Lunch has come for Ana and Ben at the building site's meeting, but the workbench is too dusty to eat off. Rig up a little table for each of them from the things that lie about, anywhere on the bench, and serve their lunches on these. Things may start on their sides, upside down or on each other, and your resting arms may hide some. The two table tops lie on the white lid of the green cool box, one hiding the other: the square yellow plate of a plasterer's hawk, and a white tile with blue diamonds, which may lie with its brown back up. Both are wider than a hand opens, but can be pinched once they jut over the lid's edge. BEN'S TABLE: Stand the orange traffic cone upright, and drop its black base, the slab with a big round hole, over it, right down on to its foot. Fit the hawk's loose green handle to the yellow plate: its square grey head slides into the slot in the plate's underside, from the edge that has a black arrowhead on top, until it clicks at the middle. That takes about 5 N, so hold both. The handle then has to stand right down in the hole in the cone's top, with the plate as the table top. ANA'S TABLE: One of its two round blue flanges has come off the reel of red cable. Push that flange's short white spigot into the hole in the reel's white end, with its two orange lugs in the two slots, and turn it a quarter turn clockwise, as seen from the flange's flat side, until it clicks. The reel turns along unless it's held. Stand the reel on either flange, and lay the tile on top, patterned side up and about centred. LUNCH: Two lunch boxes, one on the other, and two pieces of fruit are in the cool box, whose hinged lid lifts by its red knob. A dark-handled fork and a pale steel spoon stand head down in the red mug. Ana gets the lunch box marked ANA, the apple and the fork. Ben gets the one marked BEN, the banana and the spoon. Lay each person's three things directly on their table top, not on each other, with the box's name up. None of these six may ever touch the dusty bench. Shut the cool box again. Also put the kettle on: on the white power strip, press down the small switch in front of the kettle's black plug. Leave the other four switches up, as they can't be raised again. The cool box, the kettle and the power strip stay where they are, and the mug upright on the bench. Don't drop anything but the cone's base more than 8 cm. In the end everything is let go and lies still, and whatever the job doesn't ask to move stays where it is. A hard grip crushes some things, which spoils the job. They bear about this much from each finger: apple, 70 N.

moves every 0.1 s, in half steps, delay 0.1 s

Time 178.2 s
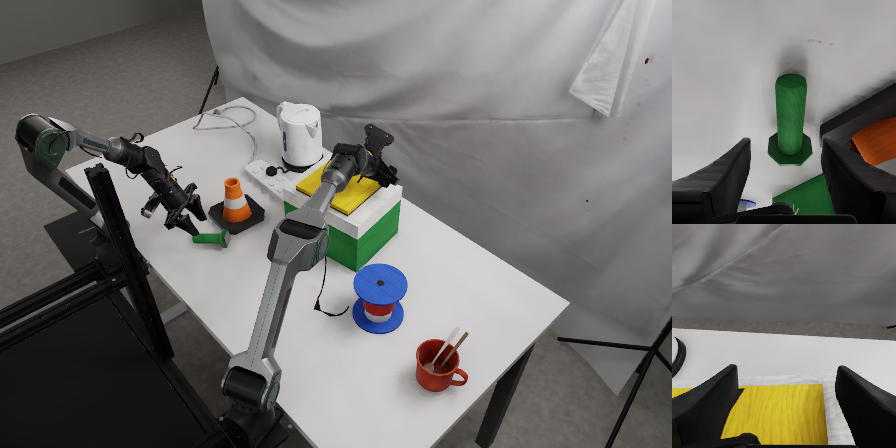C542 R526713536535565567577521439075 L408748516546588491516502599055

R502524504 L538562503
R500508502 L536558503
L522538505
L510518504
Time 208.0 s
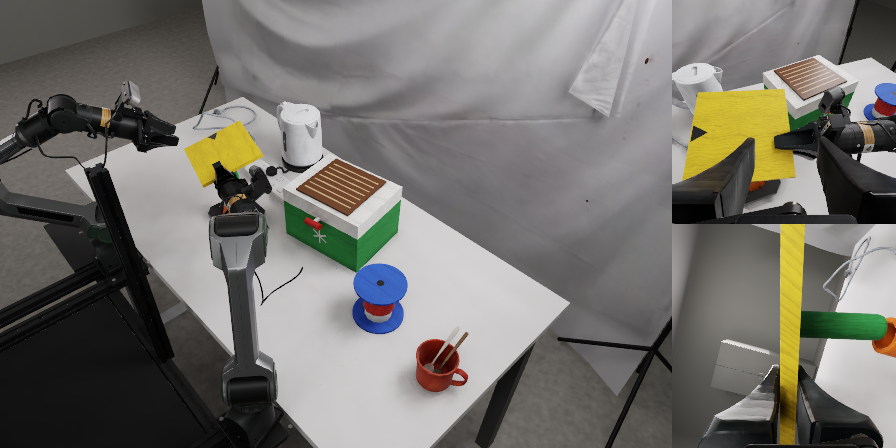C542 R424702526454497589518598513010 L406672515585544529533497406048

R498490508500498510490
R500490504
R502490500
R502488500504500496490
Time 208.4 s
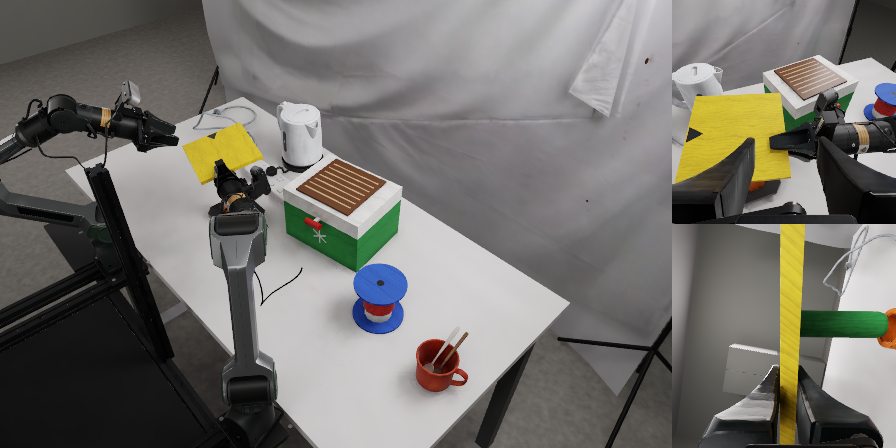C542 R424703527454497588512599510010 L406672515585544529533497406048

R502488500504500496490
R502488500504500496490
R500490498504500496490
R500492498
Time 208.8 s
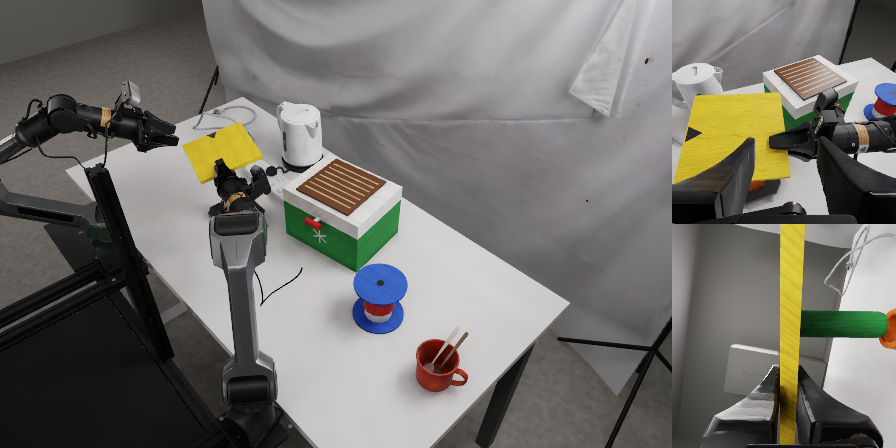C542 R424702528453496588512599511010 L406672515585544529533497406048

R500494498
R500494498
R500494498
R500494498
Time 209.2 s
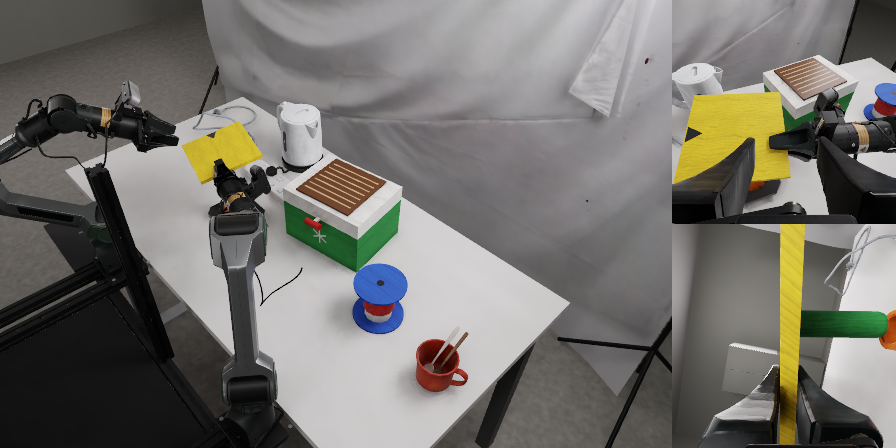C542 R423702527453496588514598511010 L406672515585544529533497406048

R500496500
hold
hold
hold
R500510500500502500490 L524486511496496502528
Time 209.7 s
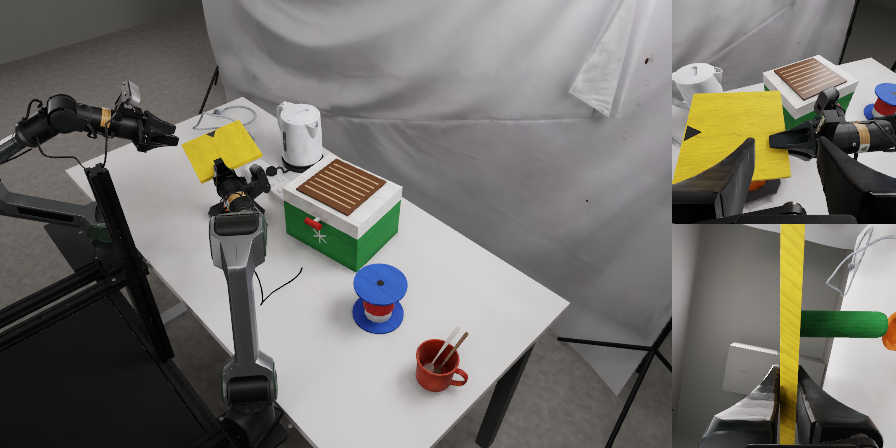C542 R423701527453496588514598512010 L406672515585544529533497406048

R500518500 L547470521492492502528
R500520500502504500490 L549466524492490502515
R502520500 L555460528492490500500
R502522500 L561460530492488500500
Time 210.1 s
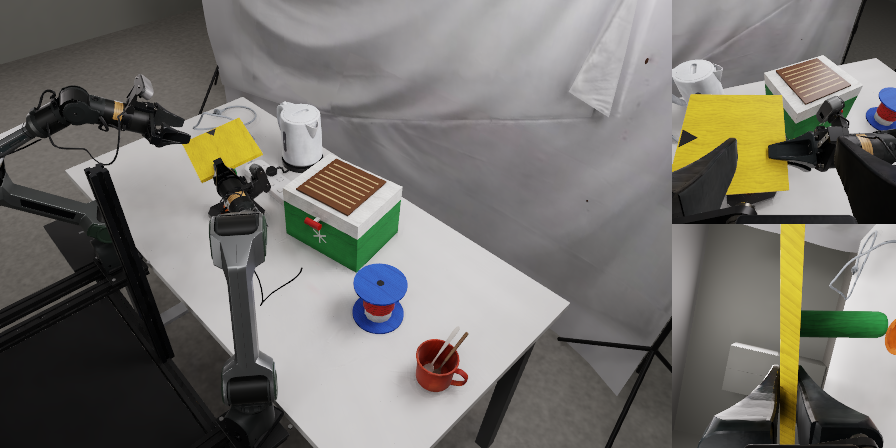C542 R424701527454494589515598515010 L413669518582548531538494408075

R500524498 L571458532492488500500
R500522498494500502490 L553468526492490498500
R500526500 L555474526494490498500
R500528500 L563478528494490500500
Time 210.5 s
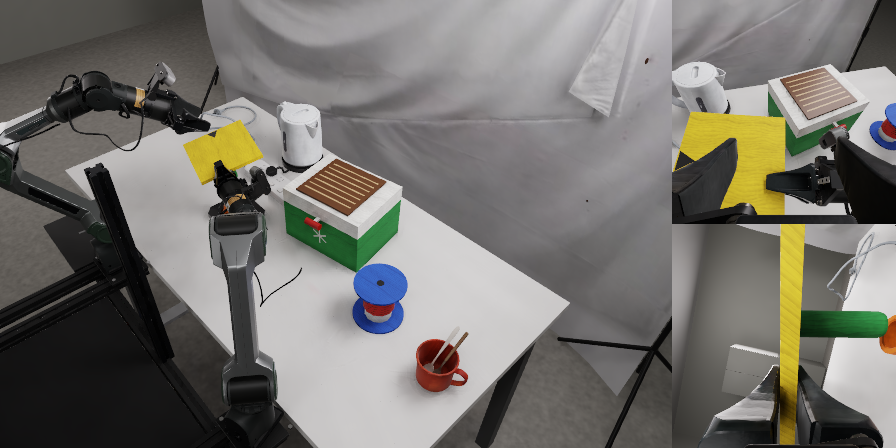C542 R424703527455495589515598513010 L423665522580551532543491410075

R500528500 L575476534492488500500
R502520500 L559480526494492500500
R502510500 L559486526494492498500
L565492530494490500500
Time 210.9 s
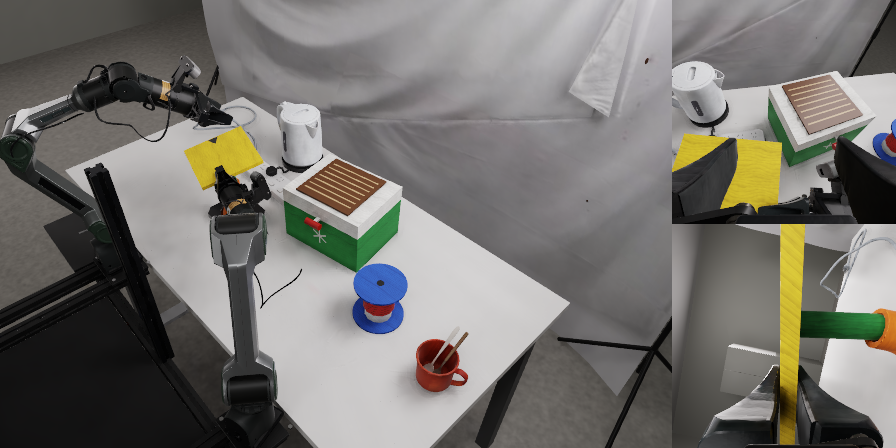C542 R424707527454496589515598512010 L435665527576555534547488413075

L575490534494488498500
L557490528496490498500
R500502498 L559496530496490498500
R498502498 L563500530496490500500
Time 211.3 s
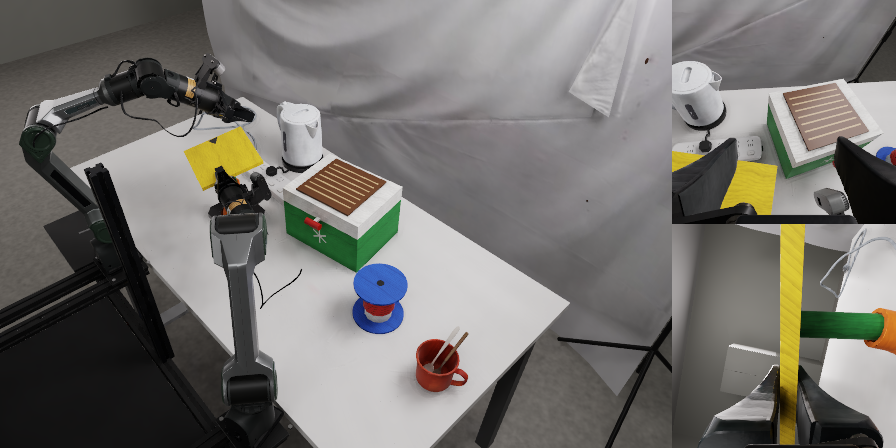C542 R424707527454495589514598512010 L446666532573557536553486416075

R496504496 L575504532494490500500
R496502498 L557502526496492498500
R498502498500500502490 L555506526496492498500
R500500500498500504490 L561508528496490498500
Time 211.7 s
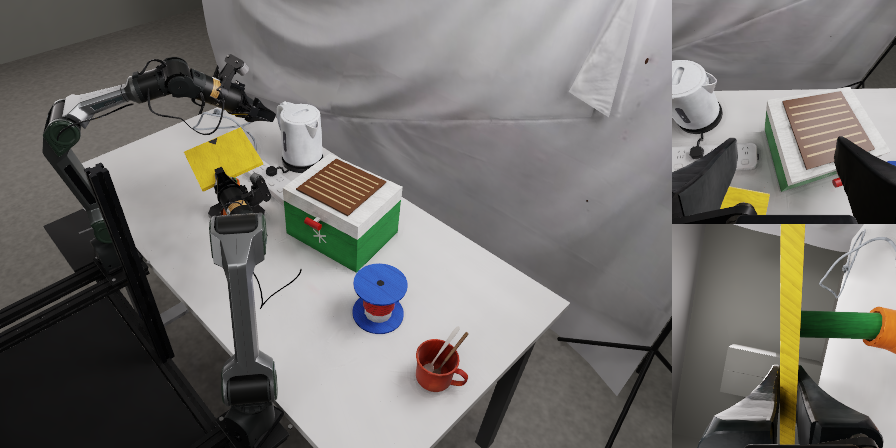C542 R423707527455495589514598512010 L457669536571560538557484419075

L571514532496488498500
L553510526496490498500
R504500504492500510490 L553514524496492498500
R508498508488500514490 L557516524496492498500
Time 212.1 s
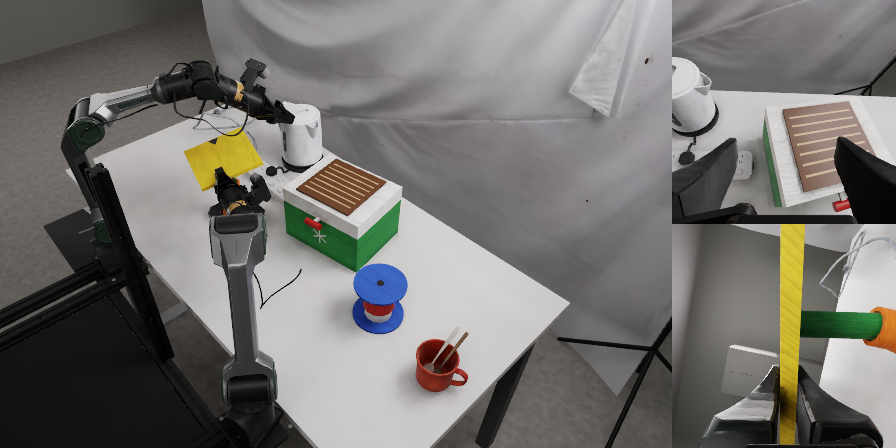C542 R424707527455495589513598512010 L467674540568562540561482423075

R512496512483498518490 L567522526496490498500
R510494510488498512490 L551518522498492498500
R510492510490498510490 L549522522498492498500
R510496510492498510490 L553526522498492498500
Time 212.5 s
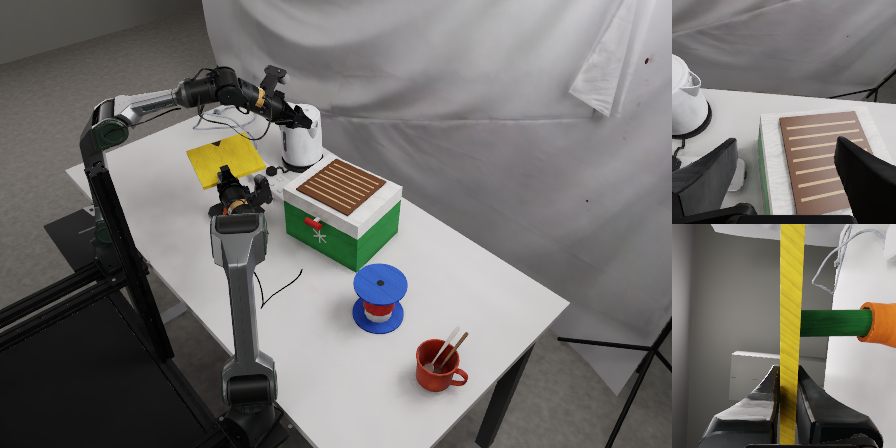C542 R425708528455498589504600504010 L477681544565564541565481427075

R510496512492498510490 L561532524498492498500
R508498510494500508490 L547522517498494498500
R506512508 L545526517498494498500
R504528506 L547530519498492496500
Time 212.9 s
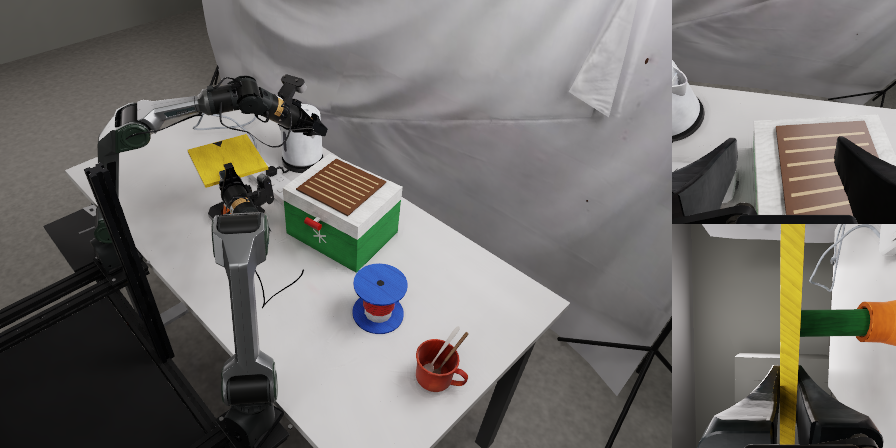C542 R426708529455499589500600501010 L486689547562566542568481430075

R504540506 L555538522498490496500
R504530506 L541530517498492498500
R504526504 L540532515498494498500
R504522502 L539532517498494498500
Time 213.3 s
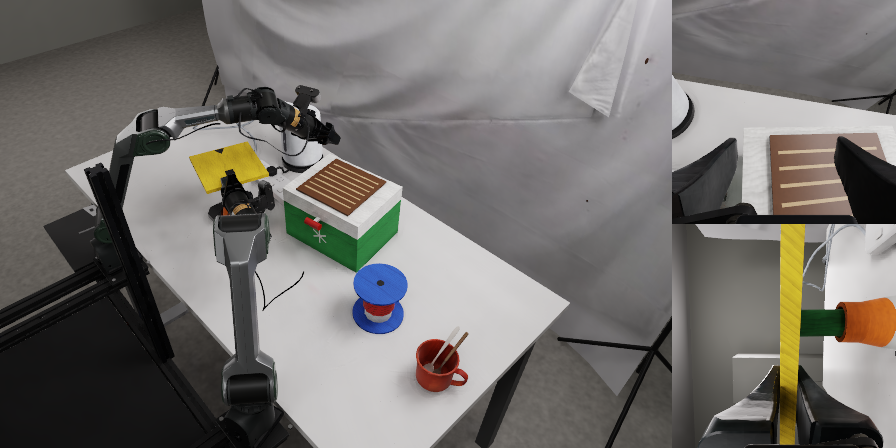C542 R426715529455500589499600499010 L493698550560567544572480433075

R504522502 L539534517498492496500
R504522502 L536532515498494498500
R504516502 L524514511
R504512500 L518506509500496496500
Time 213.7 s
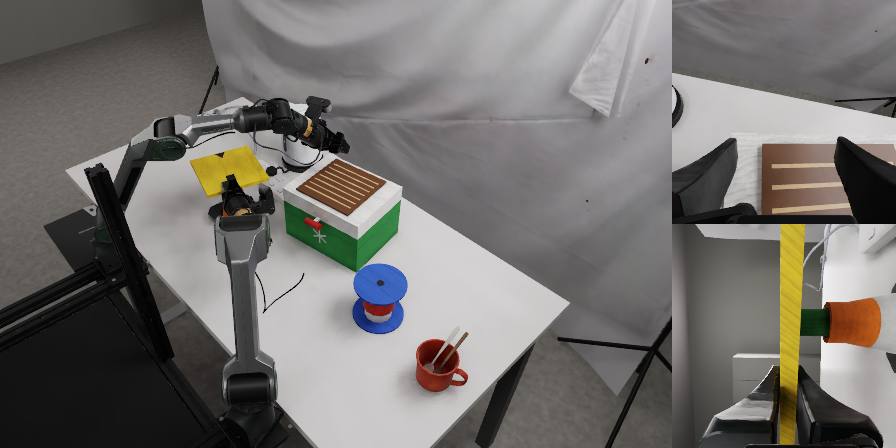C542 R426718530455500589499600500010 L499706552558569545574480436075

R504510500 L514504508
R504508500 L514504508
R504510500 L514502506
R504510500 L512498506502498496500
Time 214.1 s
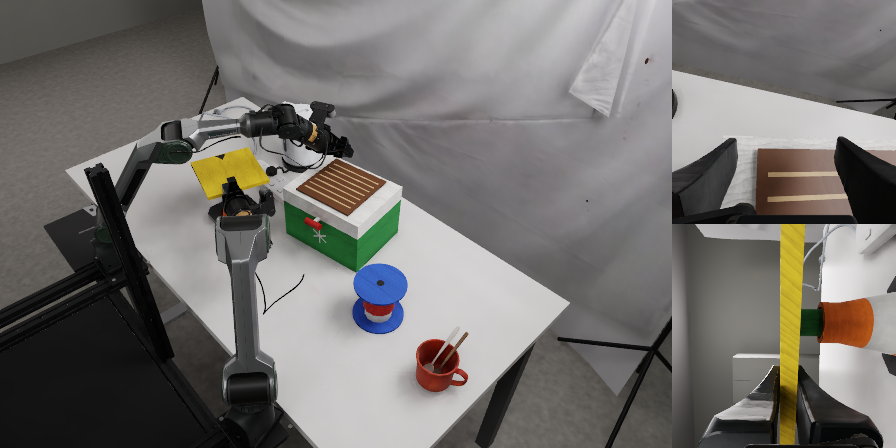C542 R426719530455499589499600500010 L501710553557569545575479437075

R504508500 L512496506
R504508500 L510494506500496496500
R504508500 L512496504
R504506500 L508492504
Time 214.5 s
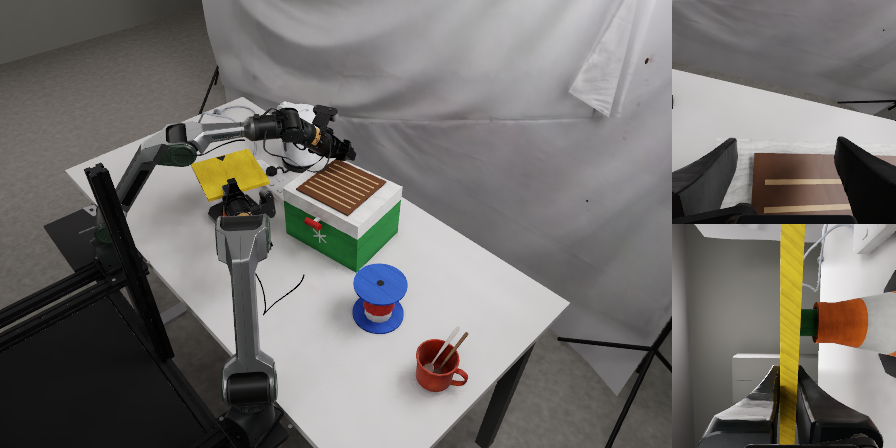C542 R426720530455499589499600500010 L503712553557569546576478438075

R504504500 L504490502
R504504500 L500486502
R504504500 L500482502
R504504500 L500482502
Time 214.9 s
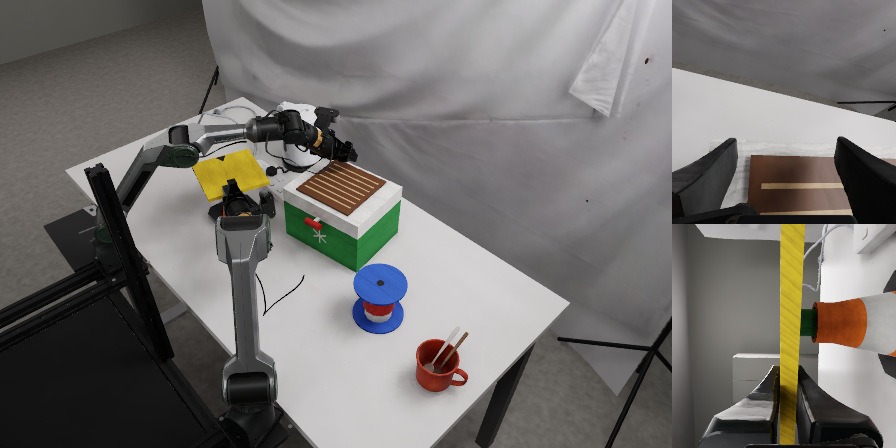C542 R426721530455499589499600501010 L503713553556569546576478439075

R504504500 L500482502
R502504500 L498486502
L498490502
L498494500
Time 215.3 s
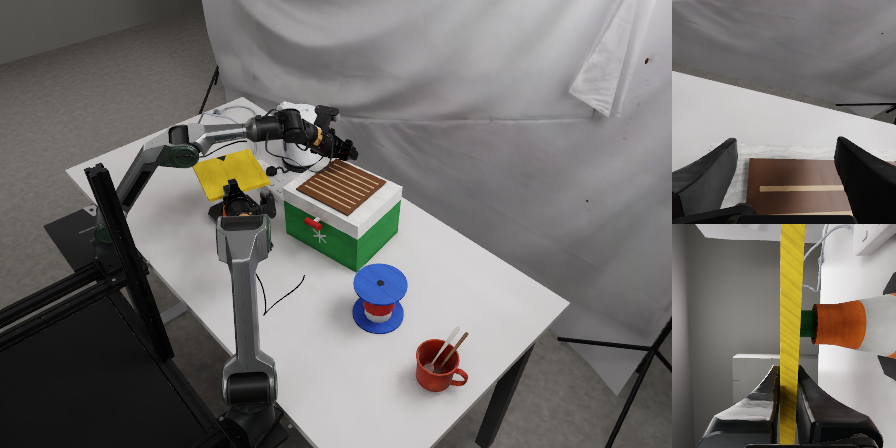C542 R426721530455499589499600501010 L504712554557568546576478439075

L498494500
L498496500
hold
hold
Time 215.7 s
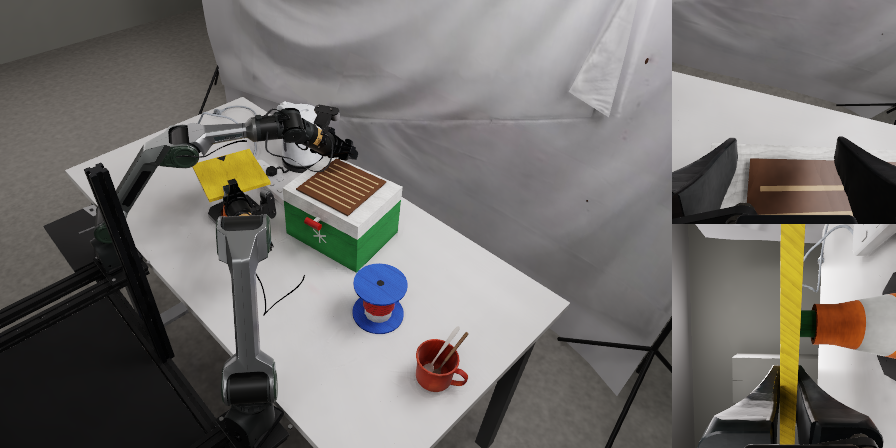C542 R426721530455499589499600501010 L503712554557568546576478439075

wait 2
R500504500 L500514500
R500508500498500500490 L500530500
R500508500498500500522 L502542498
R500506500498500500522 L506550498
R513508474496500498517 L506536498
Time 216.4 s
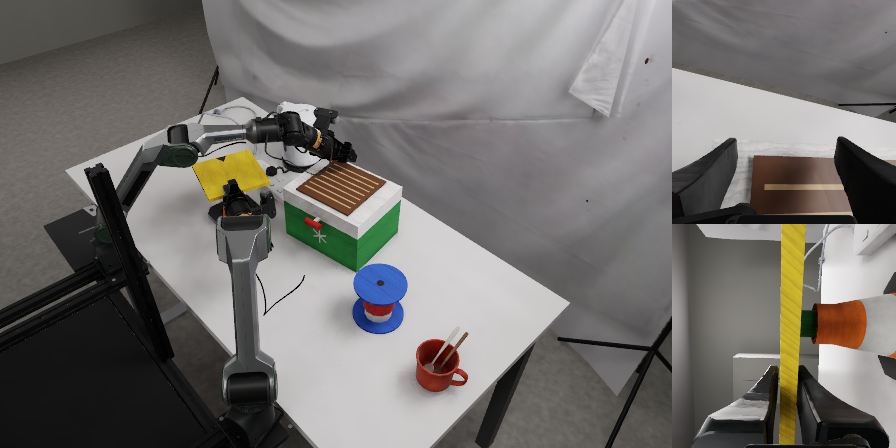C542 R426720529455498589499600502029 L503715554556568547576478439075

R528514451 L506522498
R534514433 L504516498
R534510427 L504516498
R520508451 L514516488
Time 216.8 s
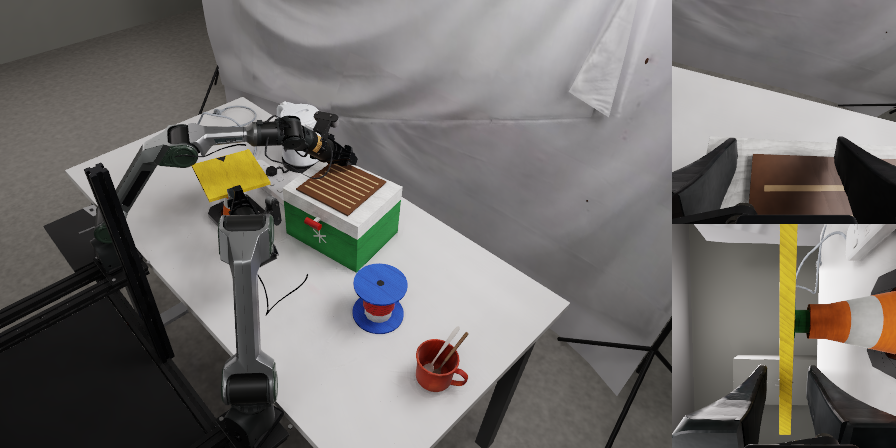C542 R432721521456499590499600500031 L503717554557567547576478439075

R505506474 L525514479500504502500
R496506490 L531512463500510502500
R496506494 L531510455500514502500
R496508496 L530510447498516502500
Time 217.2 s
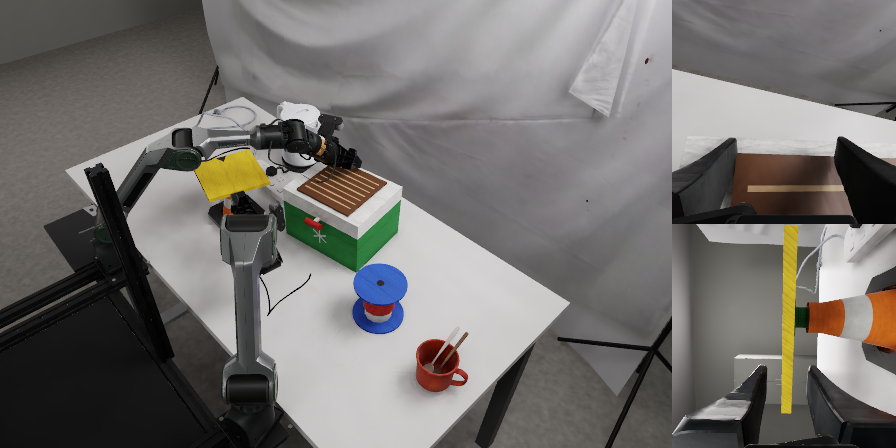C542 R433721518456498590499600501031 L507717550559567546574479436075

R496508496 L530510441498518502500
R496508496 L530514437498520502500
R498506498 L528512437498520502500
R498506500 L528512437498520502500
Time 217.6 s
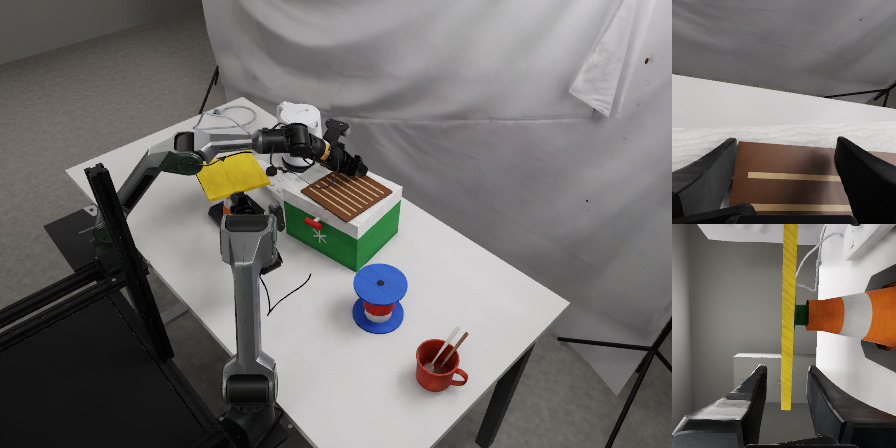C542 R433721517455499589500600501031 L511717542562567540568479429076

R500504500 L528510435498520500500
L526508435498518500500
L524508437498516500500
L519508453498512500500
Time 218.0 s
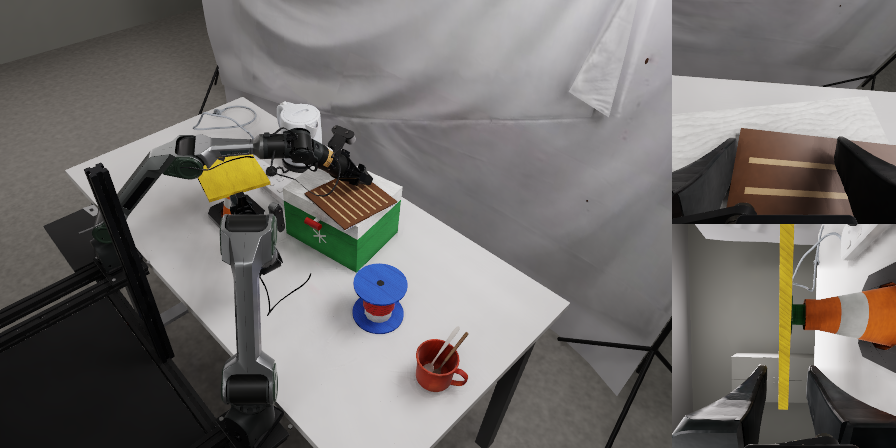C542 R433721517455500589500600500031 L514717533566567534561479423076

L513508470498508500500
L506510486
L504510492
L504510494
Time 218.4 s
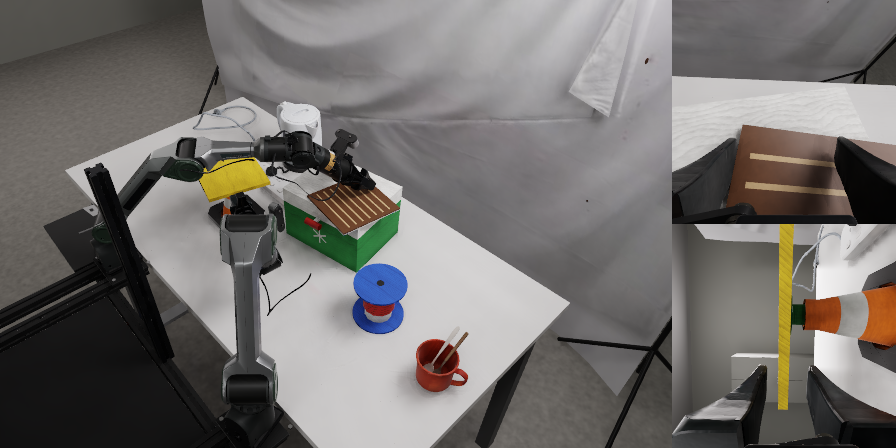C542 R433721517455500589500600500031 L516717530567567532559479422076

L500502500
L494494508
L494490510
L494484510
L494478510
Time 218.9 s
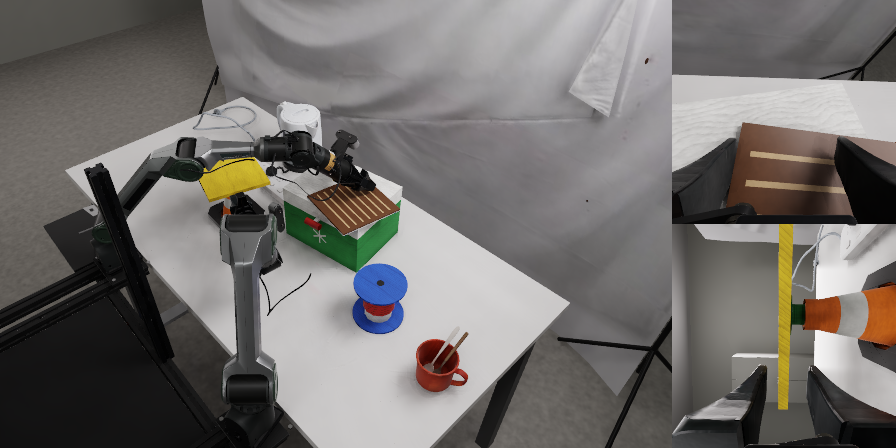C542 R433721517455500589500600500031 L516717529567568530558479421076

L492474512
L492470512
L492468512
L494470514
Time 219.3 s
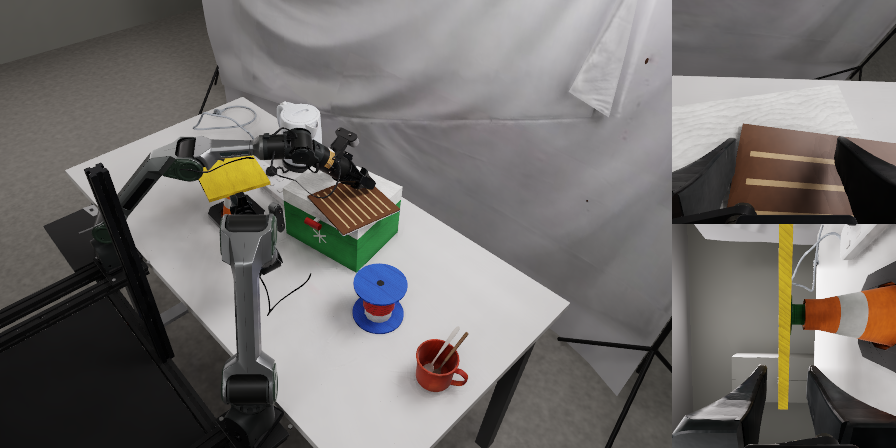C542 R433721517455500589500600500031 L515715529567568530557478421076

L494478514
L494484514
L494492514
L494494514
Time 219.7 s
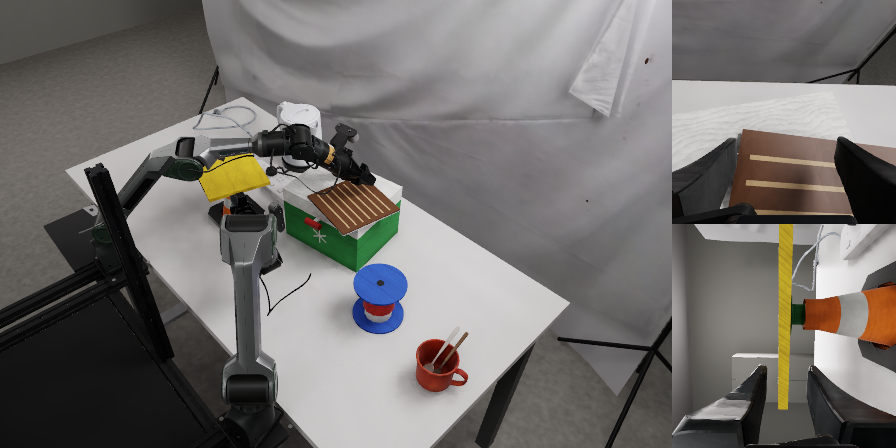C542 R433721517455500589500600500031 L515712529567568530557478421076

L494494512
L494496512
L494494512
L496494508
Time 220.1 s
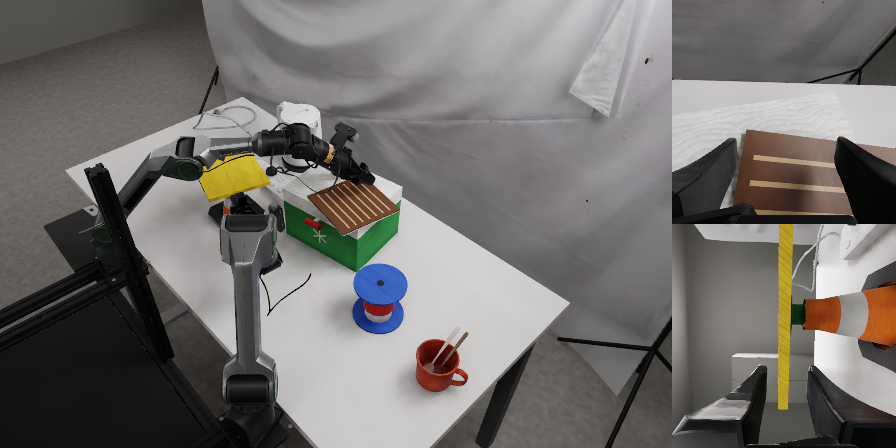C542 R433721517455500589500600500031 L515713530567568530558478421076

L498494502
hold
hold
hold
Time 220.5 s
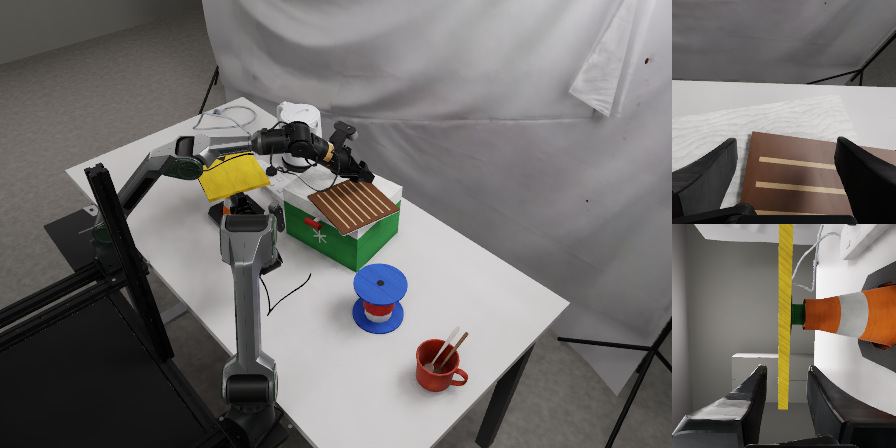C542 R433721517455500589500600500031 L515712531567568531558478421076

hold
R516480486504504496500
R535458475508506490500
R537456475510508488500
R543452471512510484500
R545454465513510482500
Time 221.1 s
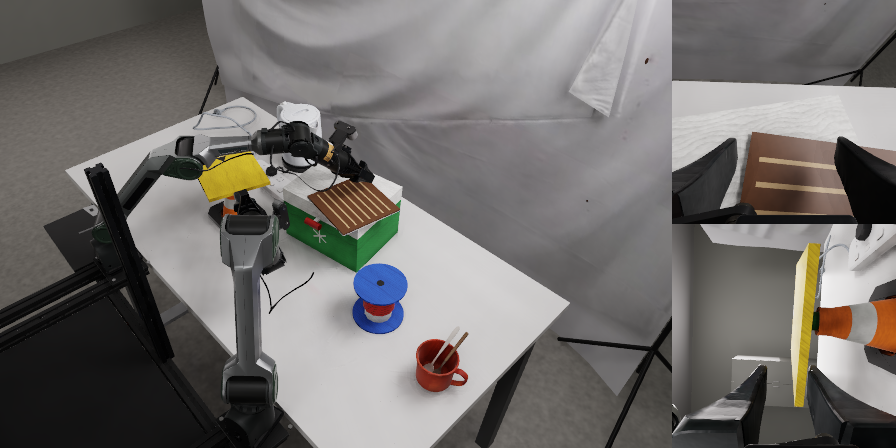C542 R438715513458498591504600504031 L515712531567568531558478421076

R553450458513512480500
R541460469510510484500
R545466469511510480500 L496492490494502496500
R551470464511514476500 L495484478488504492500
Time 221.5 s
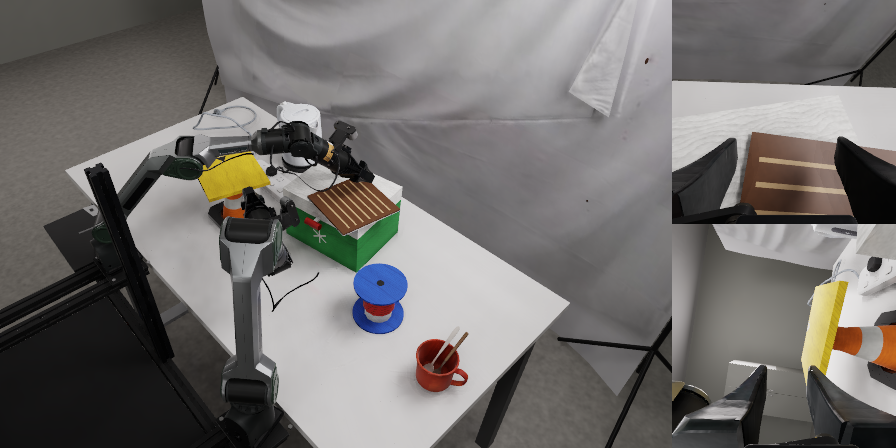C542 R445707508463496593513599509031 L514711530567568531558478421076

R563468456511516474500 L493476470482506487500
R547478469509512480500 L499484476486506490500
R549482469507514478487 L497482470484506488500
R557486464505516474487 L493480464480506485500
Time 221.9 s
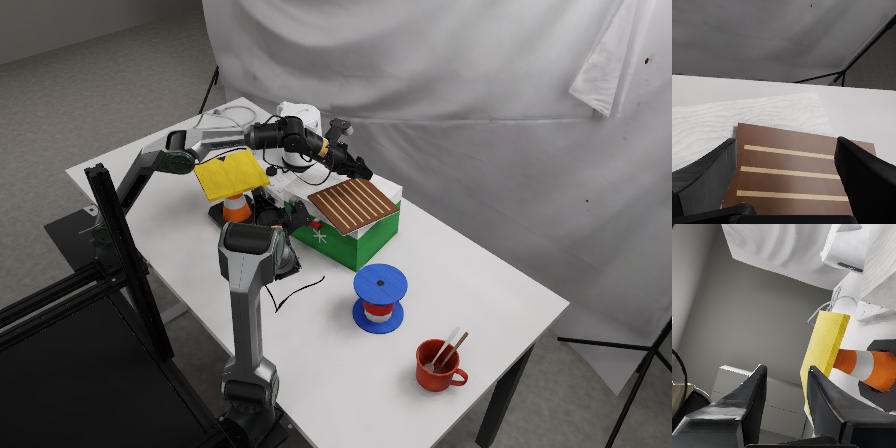C542 R454703502470495595524596513026 L513707526571566523554468422076

R563486460505520472493 L489476460478506483500
R569490460503522470500 L491474452475504479500
R571494458503522470500 L492474448473504477500
R565498462501520472500 L495480452477502479500
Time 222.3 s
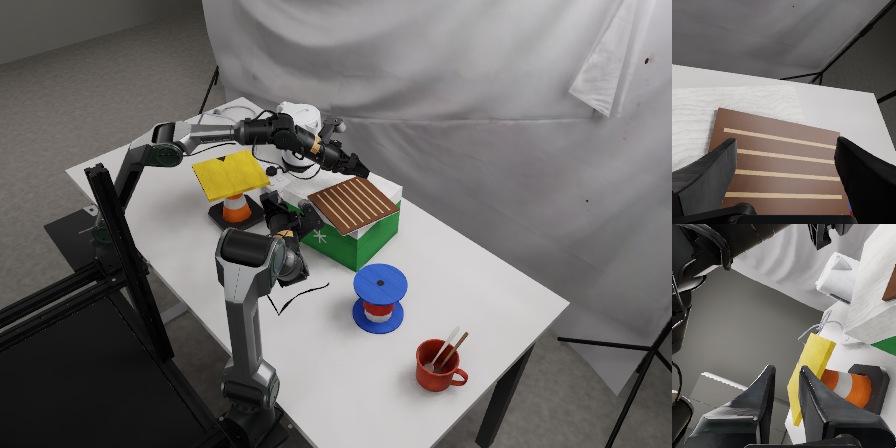C542 R465700495480496598540591511019 L511702519578561513549453427076

R567502462499522470500 L496486446475500477460
R569504458499524468500 L496488440473500477460
R561506464497520472500 L496492446475500479470
R563508462495522472500 L496494444473498479490
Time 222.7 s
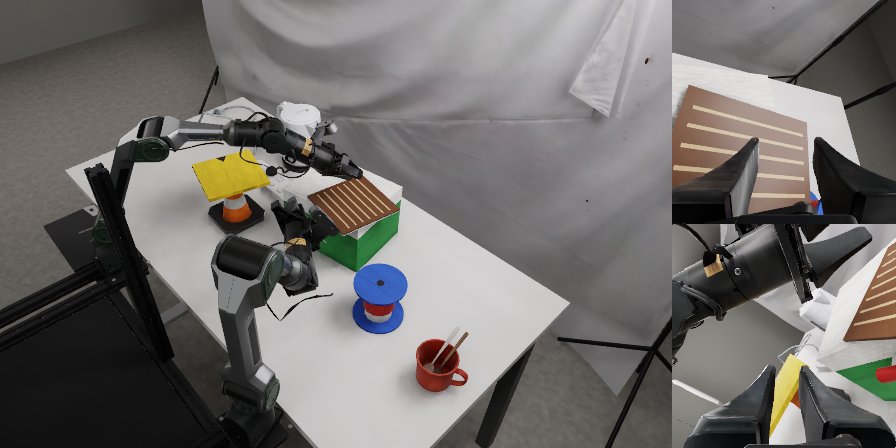C542 R476700488492499600554584505019 L510699511584553506543438434034

R567510458493522470500 L496496442471496477500
R559512462495520474500 L496498448473496479500
R561514460493522472500 L494502446473496479500
R563516458491522472500 L492504444471494479500
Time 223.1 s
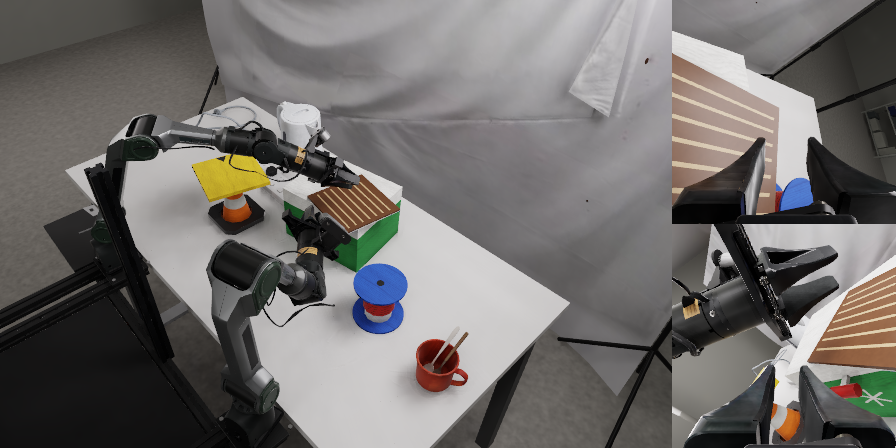C542 R486701482504502600565576496019 L508698502590544501537425445032

R557514462491520474500 L492504450473494481500
R559516458489522474500 L490508448471496481500
R561518454487522472500 L486510444471496479500
R555518458487520476500 L488510450475496481500
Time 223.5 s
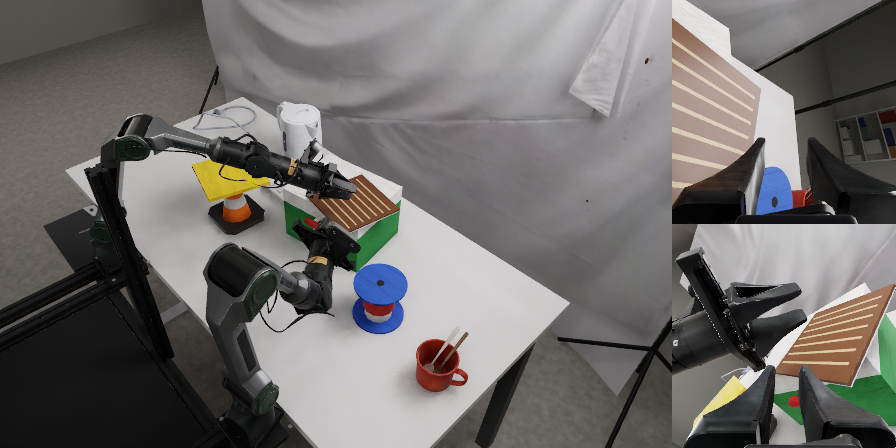C542 R496703474517506598574565484019 L507699494594535498531414459032

R555520454485520476500 L484512447473496481500
R560522450485522474500 L480512447473498481500
R553520454485520478500 L479510453473496481500
R554520450483520477500 L477512455471496481500
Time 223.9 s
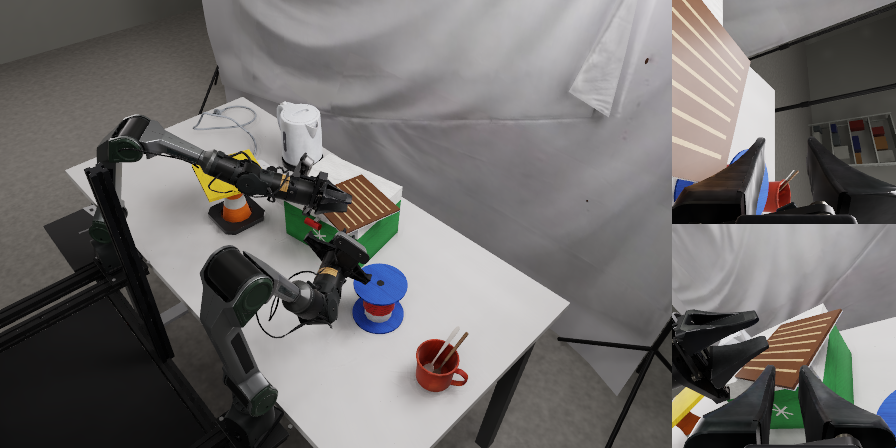C542 R505706466529510595579554470019 L504701485597526495524407473032

R556520446481522475500 L473514457473494479500
R550520449483520477500 L475514463475494481500
R550522447481520479500 L473516469475492481500
R554524442481522479500 L471520475473490481500
